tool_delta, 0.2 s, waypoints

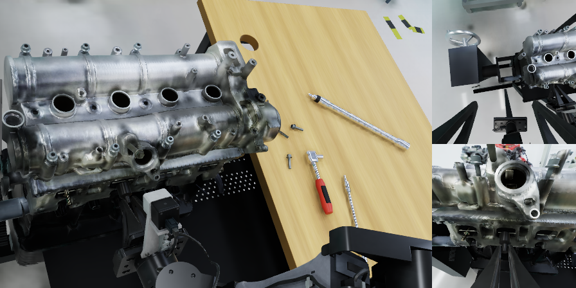R 121 635 288, -42 18 89, 90 -1 43, 14. L -124 433 247, -9 90 43, 97 -2 24, 92. Camera 740, 32 78 53, 93 -38 0

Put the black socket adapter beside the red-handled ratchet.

R490528471493496501486 L500500500500500500500
